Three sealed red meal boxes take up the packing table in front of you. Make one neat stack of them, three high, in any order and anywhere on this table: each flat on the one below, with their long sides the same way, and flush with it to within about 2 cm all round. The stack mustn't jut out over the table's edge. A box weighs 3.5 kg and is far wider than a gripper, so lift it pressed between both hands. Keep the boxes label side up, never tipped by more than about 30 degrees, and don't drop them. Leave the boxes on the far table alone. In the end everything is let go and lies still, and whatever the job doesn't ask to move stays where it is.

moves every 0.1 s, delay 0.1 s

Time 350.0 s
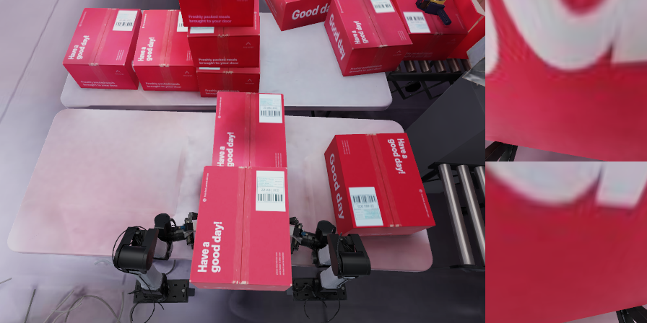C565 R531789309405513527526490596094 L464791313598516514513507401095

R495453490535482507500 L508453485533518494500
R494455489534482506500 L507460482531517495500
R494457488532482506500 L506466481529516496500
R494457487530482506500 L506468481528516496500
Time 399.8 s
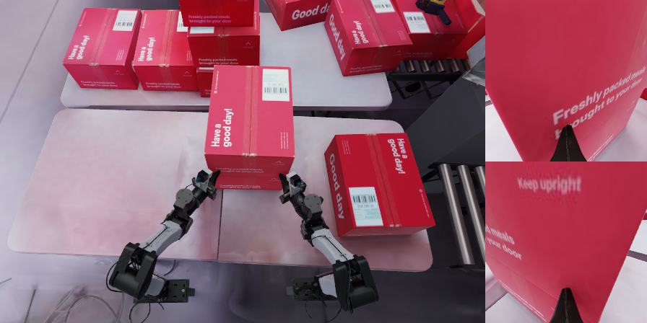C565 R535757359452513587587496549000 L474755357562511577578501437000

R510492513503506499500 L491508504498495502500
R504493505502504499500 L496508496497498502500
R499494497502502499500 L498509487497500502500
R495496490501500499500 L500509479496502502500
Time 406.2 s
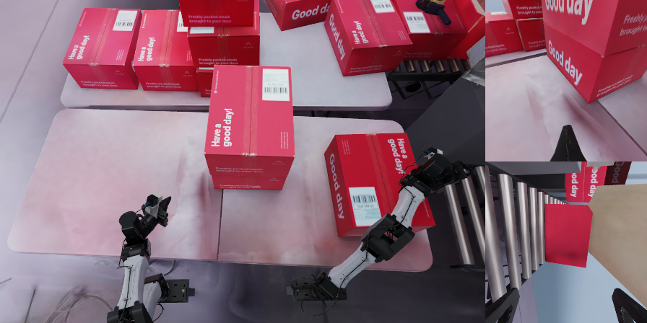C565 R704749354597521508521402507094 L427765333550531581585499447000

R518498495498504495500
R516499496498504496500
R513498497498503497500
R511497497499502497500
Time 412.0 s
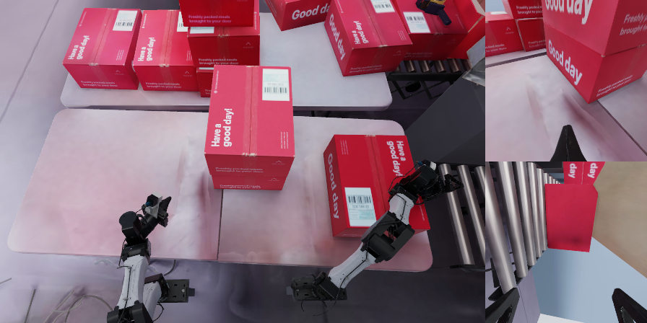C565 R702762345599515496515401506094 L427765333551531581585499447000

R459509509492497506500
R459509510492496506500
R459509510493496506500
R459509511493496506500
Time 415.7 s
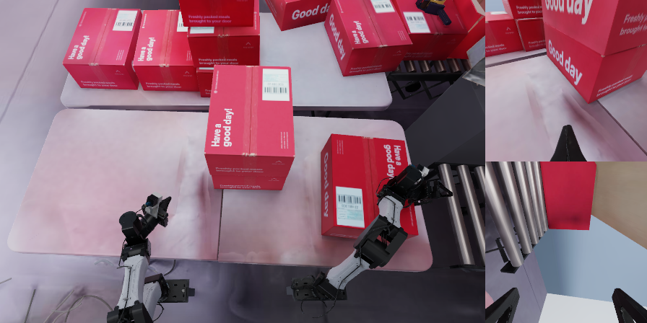C565 R688760336597513481513401501094 L427765333551531581585499447000

R458512516491491507500
R457512516491491507500
R457512516491491507500
R457512516491491507500
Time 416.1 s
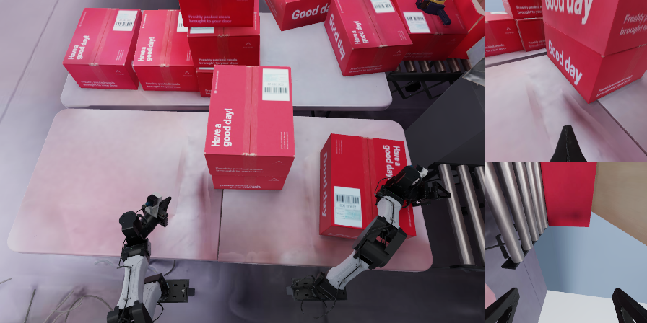C565 R686760335597513479513401501094 L427765333551531581585499447000

R457512517491490507500
R457512518491490507500
R457512518491490507500
R457512518492490507500
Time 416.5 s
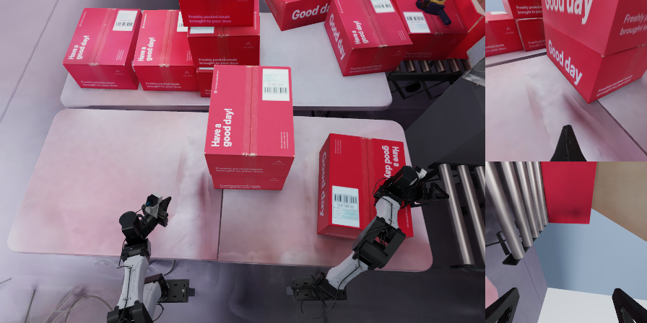C565 R684760334596513477513401501094 L427765333551531581585499447000

R458511518492490507500
R457511518492490507500
R457511519492489507500
R457511519492489507500
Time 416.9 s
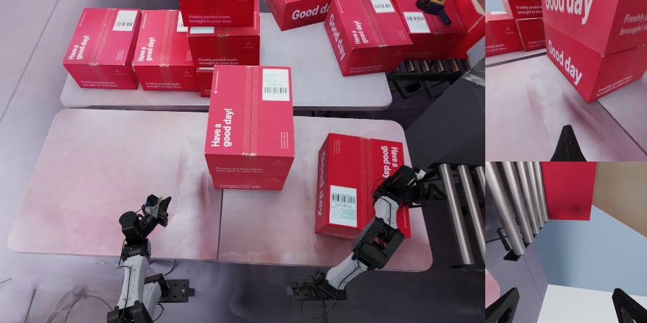C565 R682760333596513474513401501094 L427765333551531581585499447000

R457511519492489507500
R458511519492489507500
R460511520493489507500
R462511521493488507500
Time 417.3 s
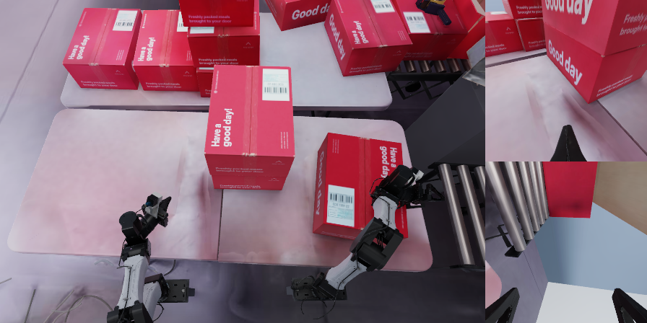C565 R680760332595513473514401501094 L427765333551531581585499447000

R463510521493488507500
R464510522493487507500
R464510522493487506500
R464510523493487506500
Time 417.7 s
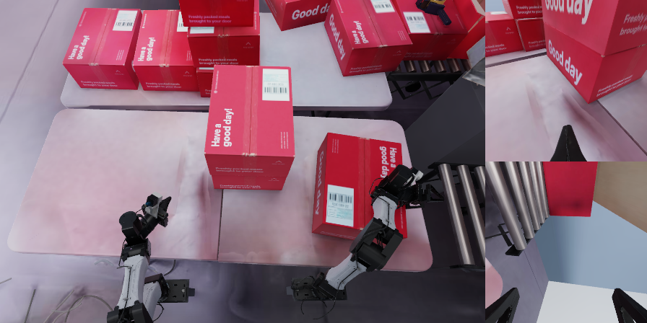C565 R680760332595513472514401501094 L427765333551531581585499447000

R464510523492487506500
R465510523492487507500
R465510523492487507500
R467510521492487507500
R469509520493487506500
R470509518493486506500
R472510517493486507500
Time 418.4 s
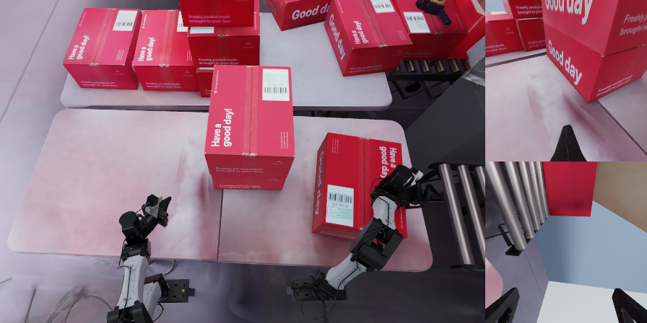C565 R680760332595513472514401500094 L427765333551531581585499447000

R473509515492486507500
R475509514492487507500
R473509513492488507500
R470509511492489507500
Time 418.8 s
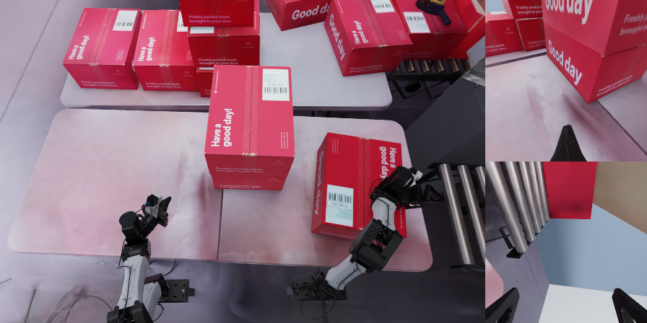C565 R679760332596514475514401499094 L427765333551531581585499447000

R468509509492491507500
R466509509492491507500
R465509509492492506500
R464508508492492506500
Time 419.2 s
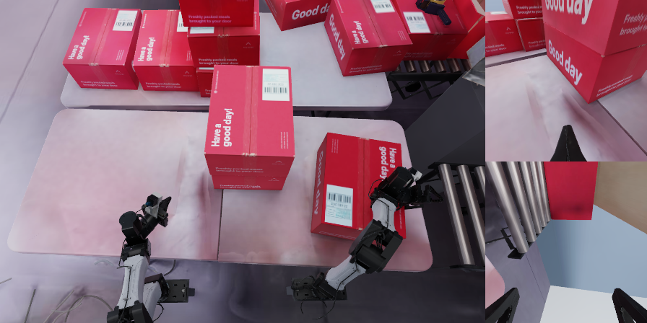C565 R679760332596514476515401499094 L427765333551531581585499447000

R462508508492492506500
R462508508492492506500
R462507508492492506500
R462507509492492506500
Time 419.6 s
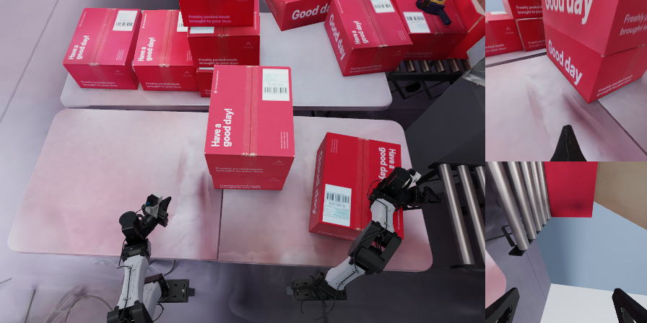C565 R677760330596515474515401498094 L427765333551531581585499447000

R462507511492491506500
R461507512493490506500
R461507513494488506500
R460507514494487505500
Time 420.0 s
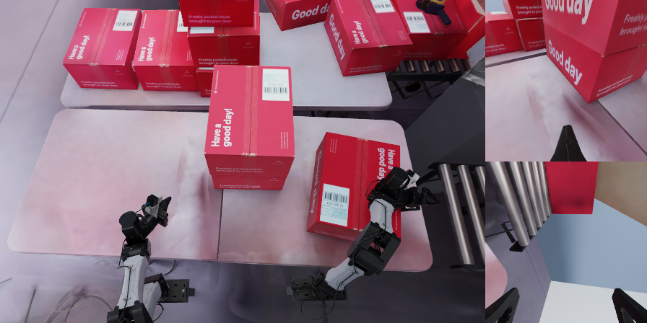C565 R675760329595515473515401499094 L427765333551531581585499447000

R461507515494487505500
R462506517495487505500
R463506518495486505500
R462506518496486505500
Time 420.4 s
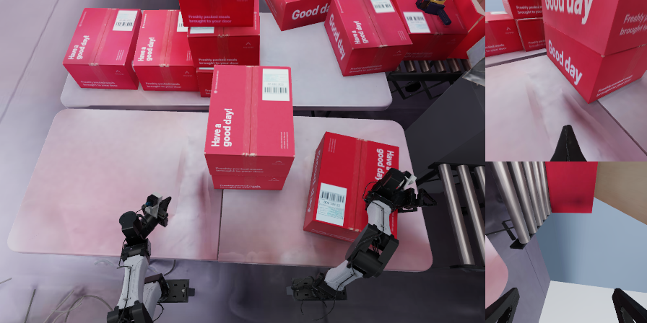C565 R672760328595514473515401499094 L427765333551531581585499447000

R461506519496485505500
R462506520497485505500
R462505521497484505500
R462505522497484505500
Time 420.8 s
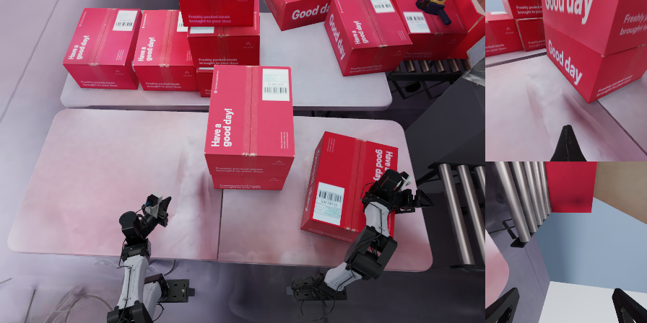C565 R669760327595514473514401499094 L427765333551531581585499447000

R462505524497483506500
R462505524498482506500
R462506525498481506500
R461505526499481506500
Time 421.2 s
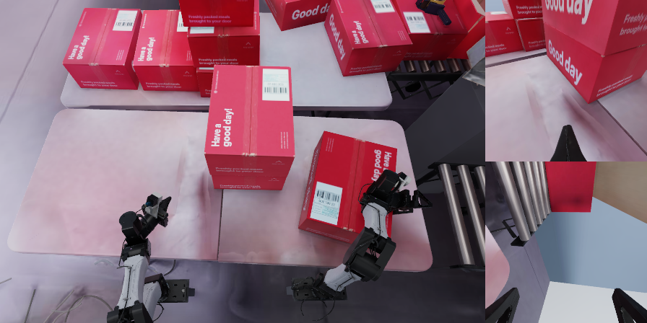C565 R667760326596514474514401499094 L427765333551531581585499447000

R462505527499481506500
R462505528500481506500
R462506529500480506500
R461506529500480506500
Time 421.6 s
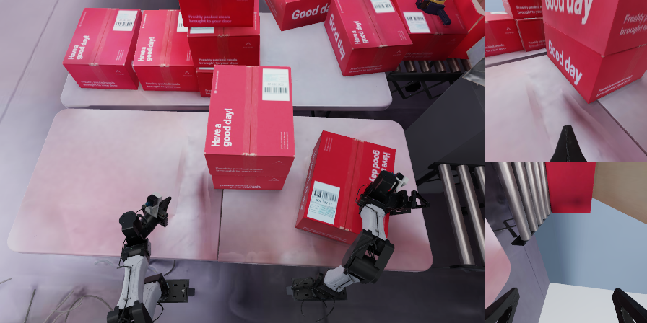C565 R665759326596513475514401499094 L427765333551531581585499447000

R461505530501479505500
R461505531501479506500
R462505531501479506500
R462505532502478506500
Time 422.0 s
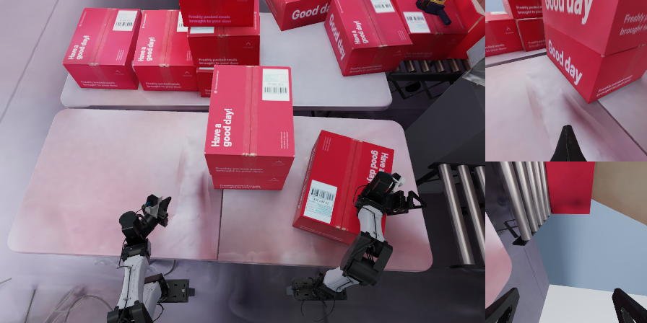C565 R662759326596513477513401500094 L427765333551531581585499447000

R462505532502478506500
R462505532503478506500
R462505533503478506500
R462505533503478506500
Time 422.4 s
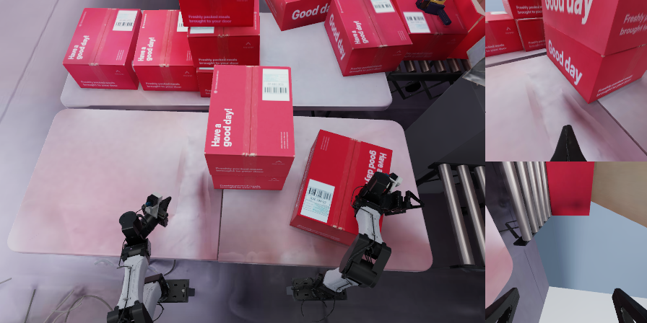C565 R660759326597513479513401500094 L427765333551531581585499447000

R462505534503477506500
R461505534504477506500
R461505534504477506500
R461505535504477506500
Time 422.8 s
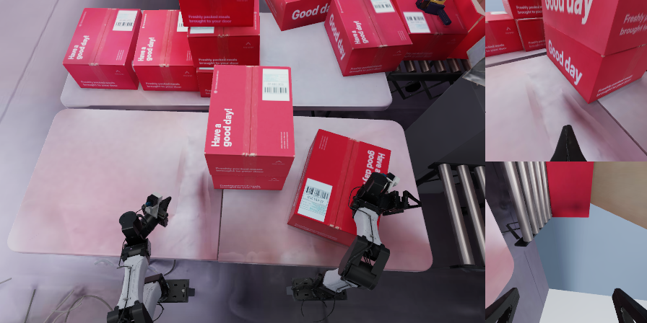C565 R657759327597513481513401500094 L427765333551531581585499447000

R462505535505477506500
R462505535505477506500
R461505535505476506500
R461505536506476506500
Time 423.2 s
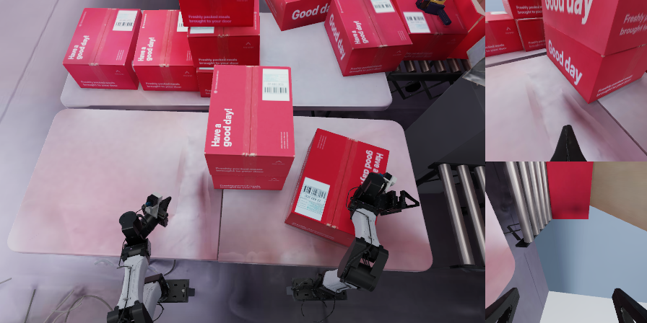C565 R655758327598513483513401500094 L427765333551531581585499447000

R463505535505477506500
R466505535505477506500
R468505535505478506500
R469505534505478506500
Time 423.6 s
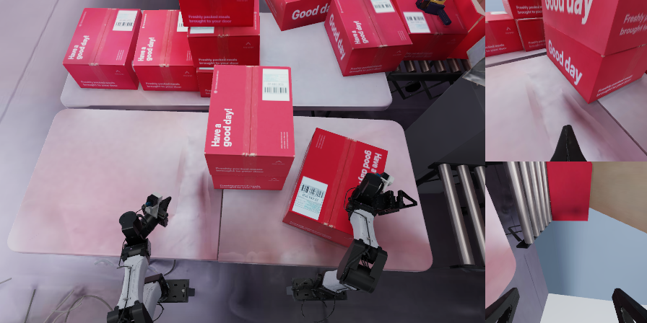C565 R653758328598513485513401500094 L427765333551531581585499447000

R469505534505478506500
R469505534505478506500
R469505534505478506500
R469505534505478506500
R471506536504479507500
R472507538503479507500
R473508539503479507500
R473509540502479507500
R471509541503478507500
R469508542503477507500
R466508542504476507500
R464508543504476507500
R462508544504475507500
R460507544505474507500
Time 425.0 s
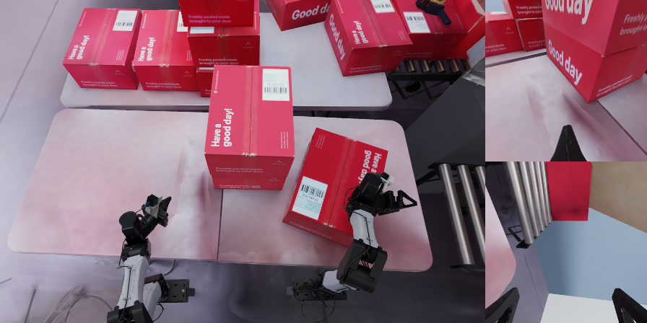C565 R653758328598512485512401500094 L427765333551531581585499447000

R459508544505474507500
R459508544506473507500
R459508543506473508500
R459508542507473508500
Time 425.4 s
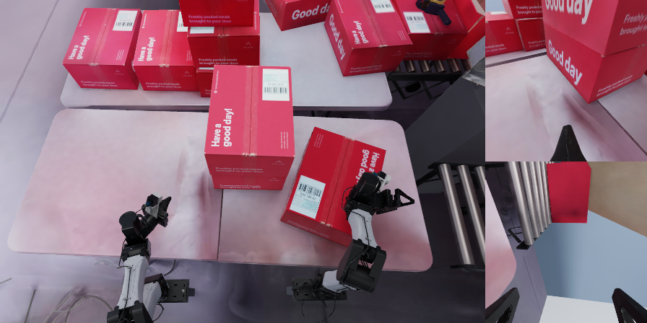C565 R651758329598512487512401501094 L427765333551531581585499447000

R465508535505477507500
R472509528503480507500
R478510522501483506500
R482510517500486506500
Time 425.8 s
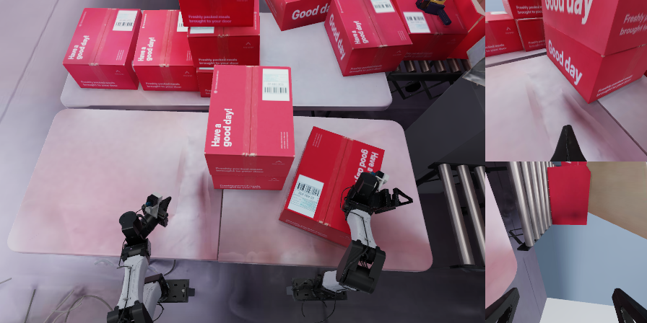C565 R650758330599512489512401501094 L427765333551531581585499447000

R486510511498489505500
R490511506496491505500
R493511500494494504500
R496511495493496504500
R497503495493496504500
R498495495493496504500
R497487496494497504500
R498479496495497503500
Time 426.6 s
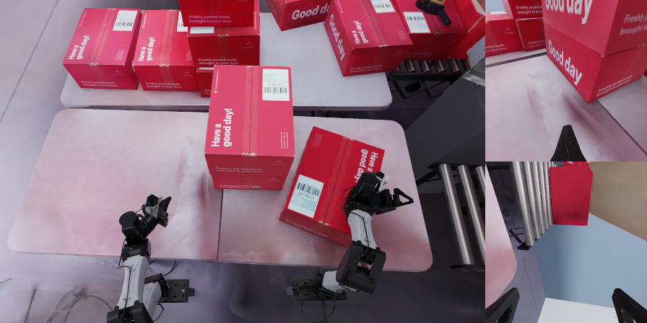C565 R650758330599513489514401504094 L427765333551531581585499447000

R498473496497498502500
R498471494
R499478508498493503500
R500487523498488504500
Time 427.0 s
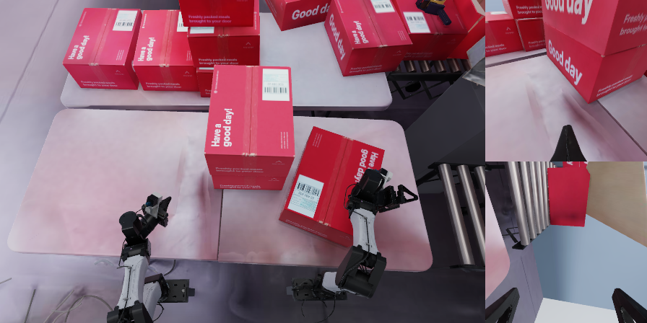C565 R651751331599514490515401505094 L427765333551531581585499447000

R500494530497486505500
R501498537497484504500
R501501543496482504500
R500500540497483503500
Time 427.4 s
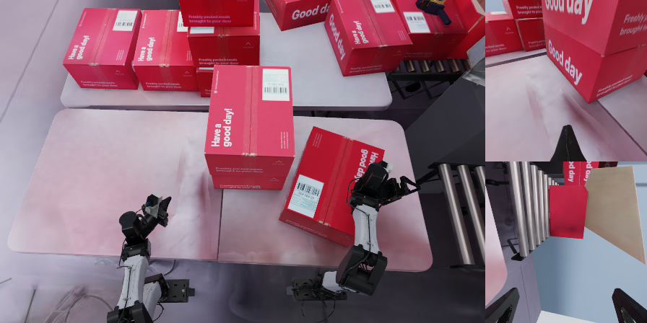C565 R652747339599517501517402507094 L427765333551531581585499447000

R500497543498482503500
R500494545499481502500
R499495542500482502500
R499496544499481502500
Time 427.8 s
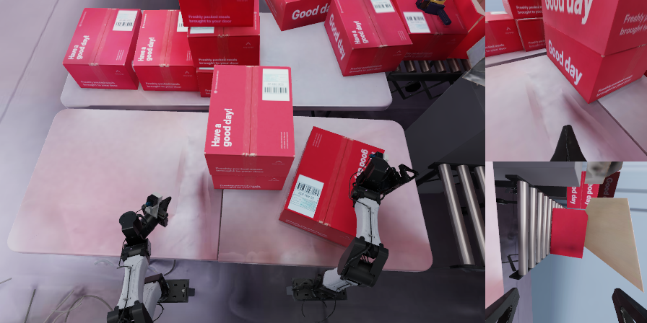C565 R653747352597519517518402512094 L427765333551531581585499447000

R498496546499481501500
R498495543499482501500
R498495543499482501500
R499495544499481501500
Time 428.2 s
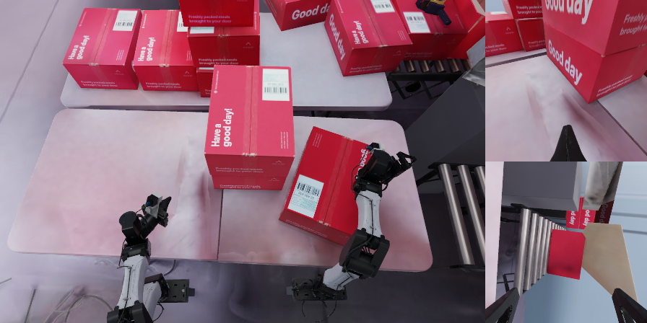C565 R653746366593521532516402515094 L427765333551531581585499447000

R499495540499483501500
R498498542499482501500
R497499544499481501500
R496500541499482501500
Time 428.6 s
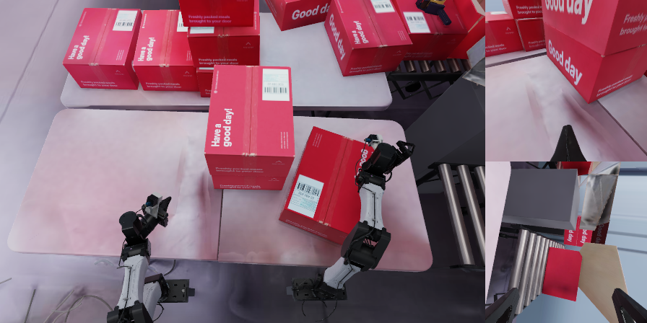C565 R654744378587521545514402517094 L427765333551531581585499447000

R496501542499481501500
R495502544499480501500
R495502540499481501500
R494505541498480501500
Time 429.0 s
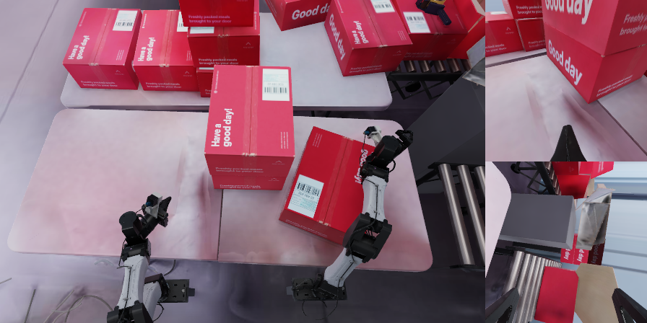C565 R654743391579519559511402518094 L427765333551531581585499447000

R492509543498478501500
R493508538498481501500
R491512536498480501500
R490514533497481501500
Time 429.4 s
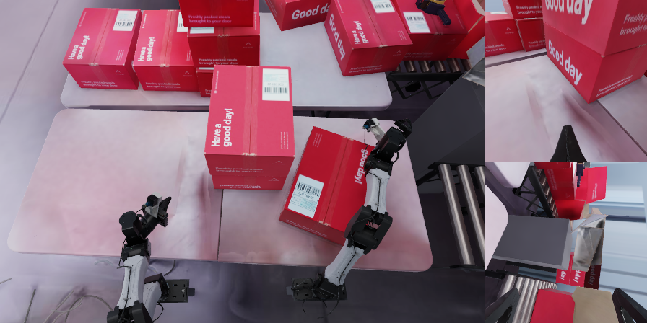C565 R654744404568518571507402518094 L427765333551531581585499447000

R490512532498481501500
R491511523498485501500
R491512518498487501500
R491512515498488501500
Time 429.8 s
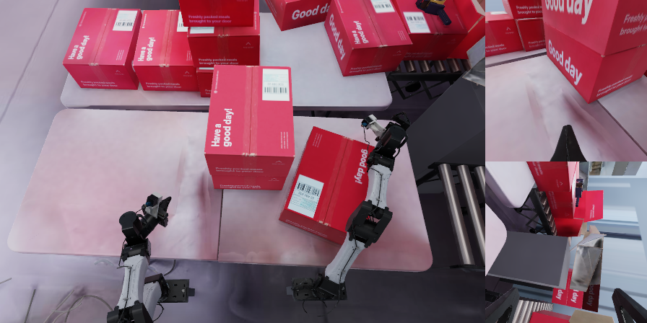C565 R653746412557517580504402518094 L427765333551531581585499447000

R492510515498489501500
R493511513498490501500
R494510511498491501500
R494511510498492502500
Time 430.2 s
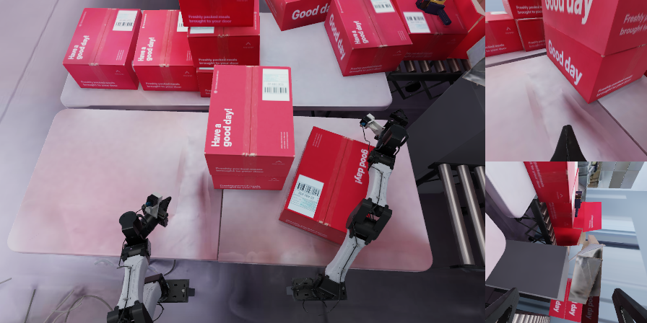C565 R652747417550516585502402518094 L427765333551531581585499447000

R495510510498492502500
R495511509498493502500
R495511507498494501500
R495511504497495502500
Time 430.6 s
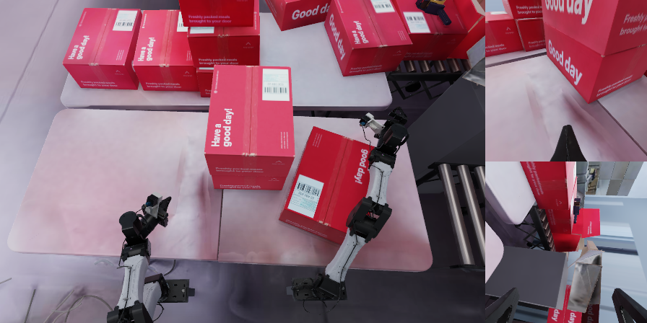C565 R652748420546516587501401517094 L427765333551531581585499447000

R496508502497496501500
R497506501498497501500
R497506500498497501500
R497506500498497502500
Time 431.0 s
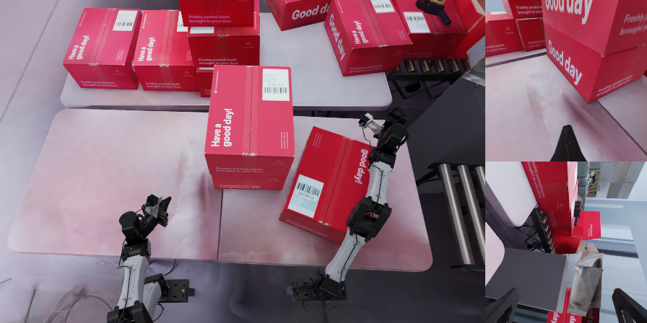C565 R651749420544516588501402517094 L427765333551531581585499447000

R497507500498498502500
R498506500498498502500
R498507500498498502500
R498507500498498502500
R498507500498498502500
R498507500498498502500
R498506500498498502500
R498507500498498502500
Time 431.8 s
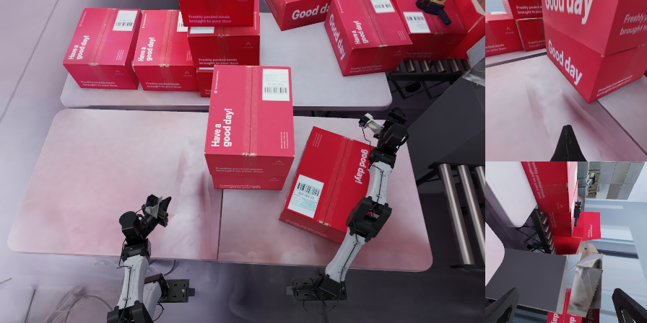C565 R651749420544516589501402517094 L427765333551531581585499447000

R498506500
R498505500
R499505500
R499505500
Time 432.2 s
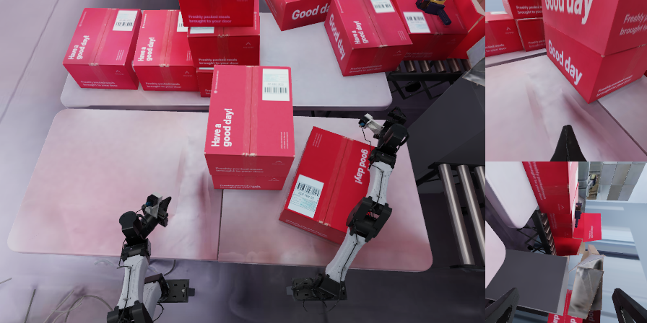C565 R651749420543517589501402518094 L427765333551531581585499447000

R499504500
R499504500
R499503500
R500503500
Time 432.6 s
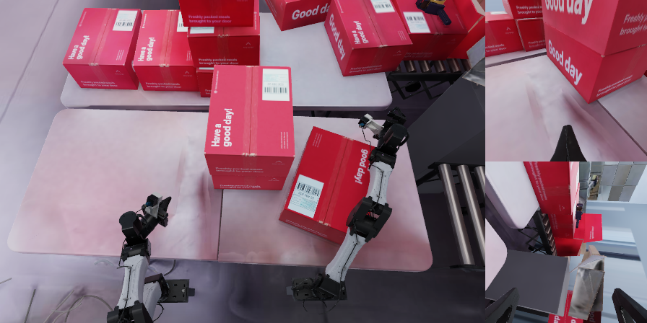C565 R651749420542517589502402518094 L427765333551531581585499447000

R500502500
R500502500
R500502500
hold
R500509501
R501516502499499500500
R501522503500498500500
R502526503
R502529503500497500500
